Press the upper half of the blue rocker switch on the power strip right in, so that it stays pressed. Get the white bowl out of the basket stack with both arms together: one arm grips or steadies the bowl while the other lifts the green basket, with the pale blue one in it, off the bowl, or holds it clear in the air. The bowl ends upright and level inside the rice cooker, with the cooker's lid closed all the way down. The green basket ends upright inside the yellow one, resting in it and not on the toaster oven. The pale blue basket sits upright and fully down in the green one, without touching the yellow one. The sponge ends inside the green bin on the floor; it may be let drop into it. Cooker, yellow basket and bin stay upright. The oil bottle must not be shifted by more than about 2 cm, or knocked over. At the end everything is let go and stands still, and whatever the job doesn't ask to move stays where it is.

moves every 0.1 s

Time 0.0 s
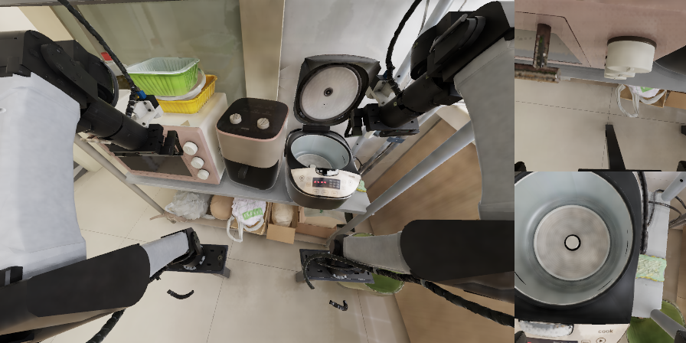C550 R575565335504588548600499493093 L433566323504589546600498497093

R504500504503504503495
R507500508505508507495
R511499513509513511490
R512497517513515514492
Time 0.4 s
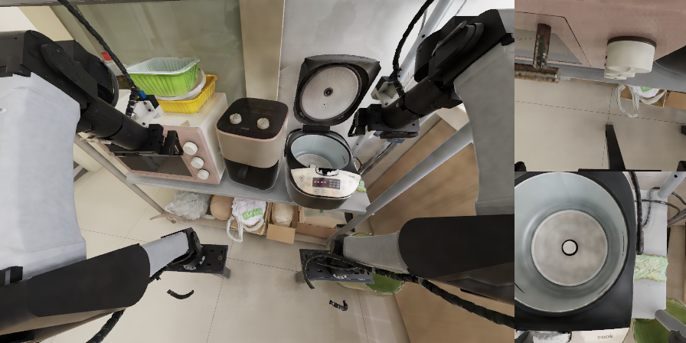C550 R578567336504587550599504484084 L433566323504589546600498497093

R512495519515516515489
R511492520517517515492
R510488522518517515489
R511488522518517516492
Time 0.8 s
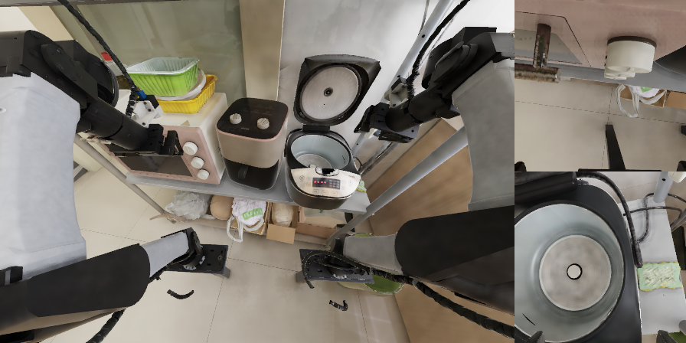C550 R582569341503581558592520468069 L433566323504589546600498497093

R512487523518518516489
R513488523518518516492
R513487522519518515489
R514486522519518515493
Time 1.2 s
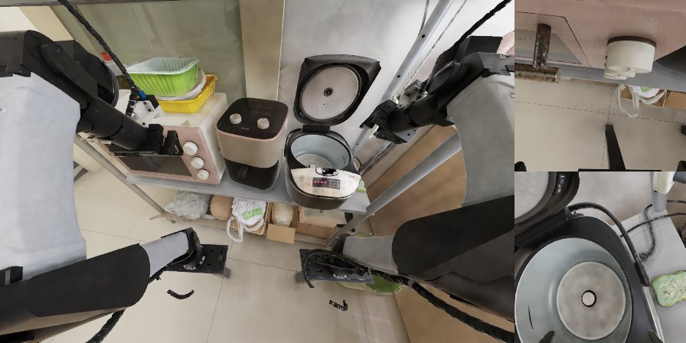C550 R586570346503574567580538454055 L433566323504589546600498497093

R514484522519518515489
R515483523520518515492
R515484522520518515489
R516484521519519514493
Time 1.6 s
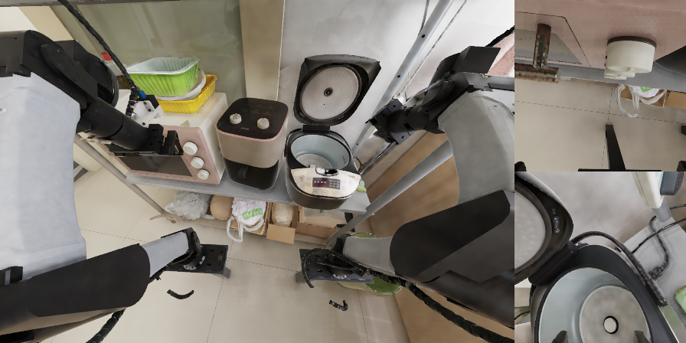C550 R590571351507566575563556446041 L433566323504589546600498497093

R517482521519519514489
R518480520520519514492
R521482518519520513490
R523483515519520513494
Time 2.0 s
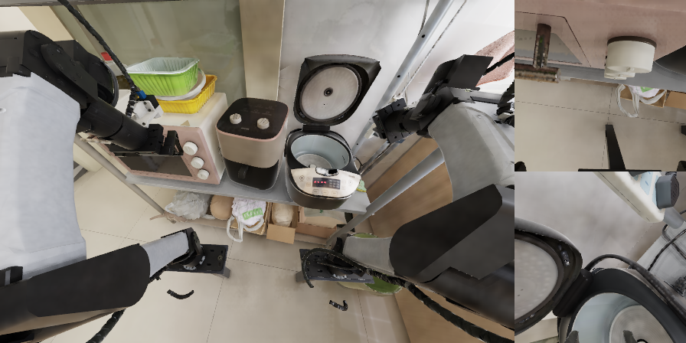C550 R593571356511557582543571445027 L433566323504589546600498497093

R525482512519521513491
R526482510519521513494
R527482509519521512492
R527481508519521512494
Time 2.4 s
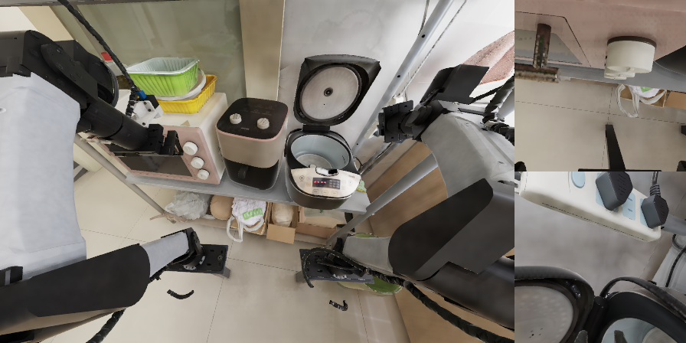C550 R599571359520549585521582448017 L433566323504589546600498497093

R528482507519521512492
R527482507518521512495
R522485505514516508500
R520487505513514507500
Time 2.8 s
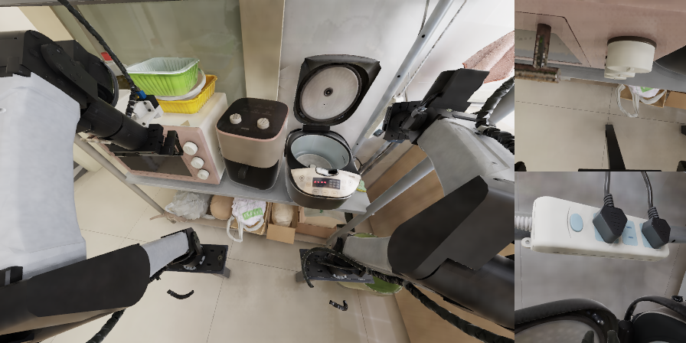C550 R605568361530541586503590457010 L433566323504589546600498497093

R519491505511513507500
R519494505510512507500
R517494504509511505500
R516494503508510505490
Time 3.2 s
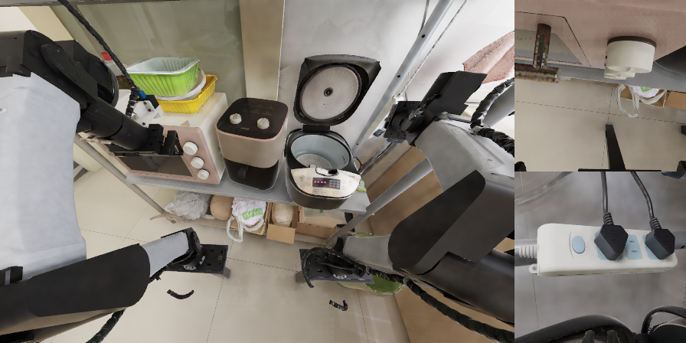C550 R608568362535538586491593463005 L433566323504589546600498497093

R516494503508510504491
R516494504508510505500
R515494503507509504500
R512494502506507502500
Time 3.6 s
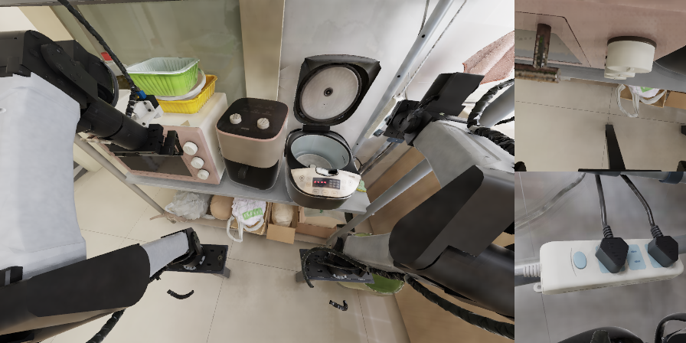C550 R610568363540536585483593468000 L433566323504589546600498497093

R509494501505505500500
R508494501504503499500
R507495501503503498500
R506495501503502498500
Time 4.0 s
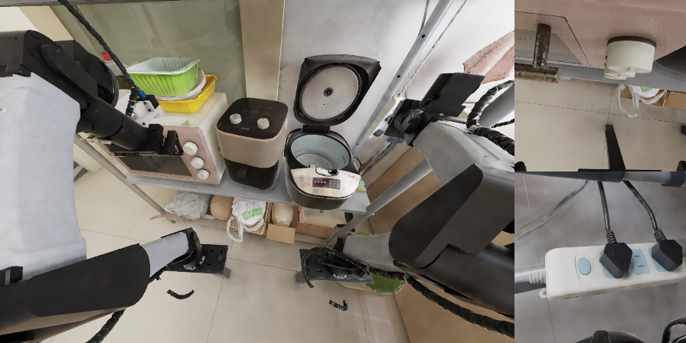C550 R612567363541534584482594471000 L433566323504589546600498497093

R504497501
R503499501
R502499501
hold
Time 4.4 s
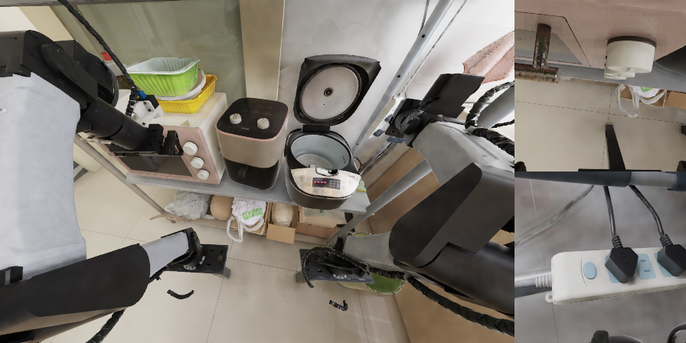C550 R613567363543532585483595473000 L433566323504589546600498497093

hold
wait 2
R506501508499501500500
R513502516499503500500
R520502524500504500500
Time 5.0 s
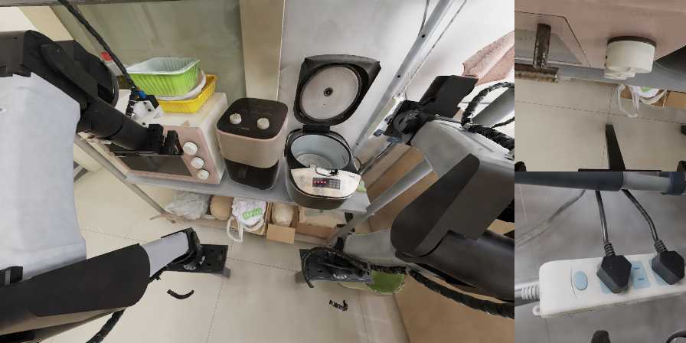C550 R615570366544535583481594470000 L433566323504589546600498497093

R521495526502504499500
R515488519504503498500
R511484517504502498500
R510484516504502498500
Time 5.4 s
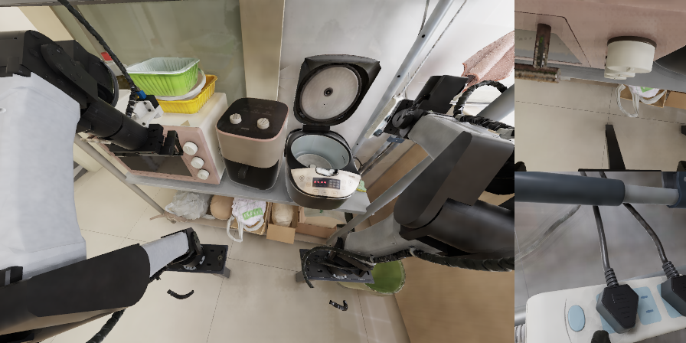C550 R621572372546536581480593471000 L433566323504589546600498497093

R507486514503501498500
R506490513503500498500
R504491512
R504489511
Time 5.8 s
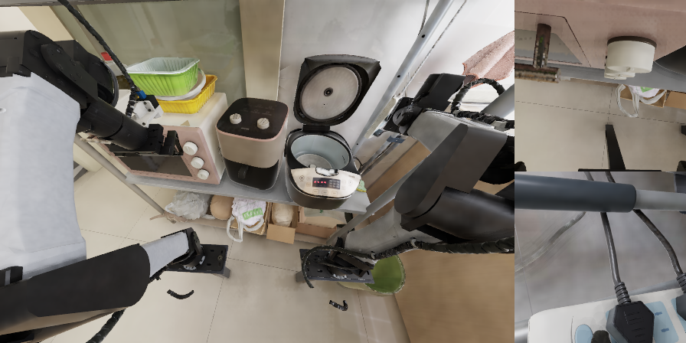C550 R623572375547535581480594471000 L433566323504589546600498497093

R501488511502498499500
R498488511502497499500
R496488511502497499500
R494491511501495499500
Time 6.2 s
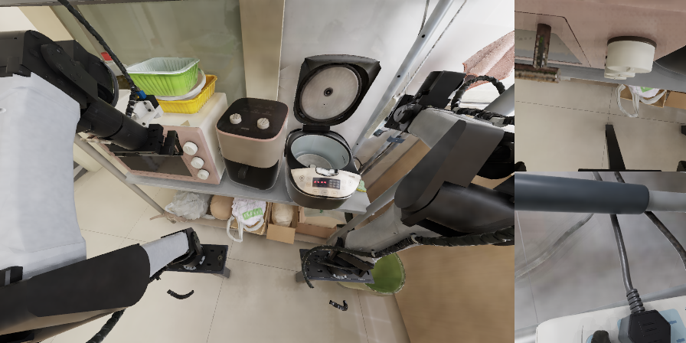C550 R624571377547534581481594472000 L433566323504589546600498497093

R491493512501494499500
R491493512501494499500
R491492510501495499500
R491491509501495499500
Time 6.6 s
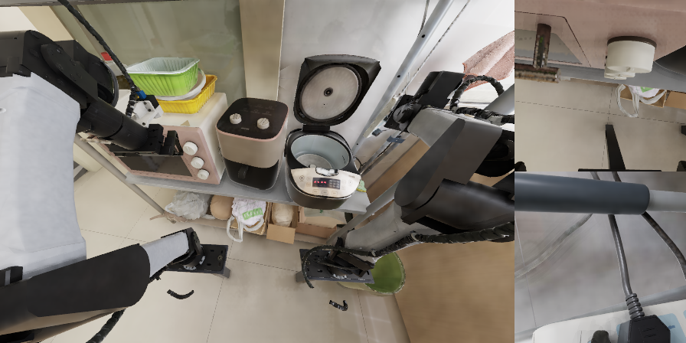C550 R625571377547534581480594472000 L433566323504589546600498497093

R491491509501495499500
R491491509501495499500
R491491509501495499500
R491491508502495499500
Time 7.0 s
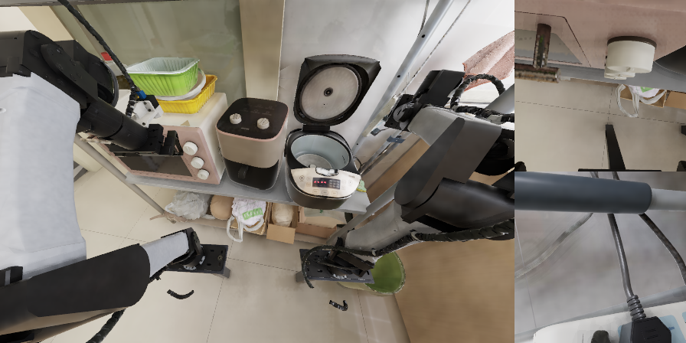C550 R625571378547535581480594471000 L433566323504589546600498497093

R491492506502496499500
R491492505502496499500
R492493505502496499500
R493494504502497499500
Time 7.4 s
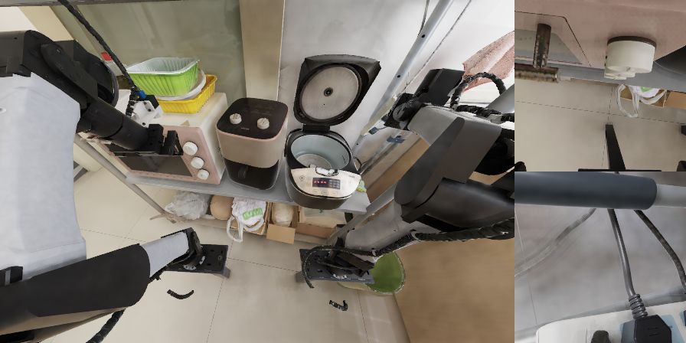C550 R624571379546535582481594471000 L433566323504589546600498497093

R494494504502497499500
R494494503502497499500
R495495503502497500500
R495495503502498500500
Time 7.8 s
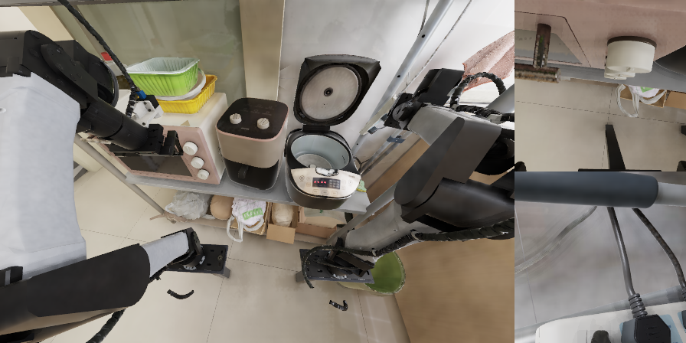C550 R624571379546534582482594471000 L433566323504589546600498497093

R495495503
R496495503
R497495502
R497495502
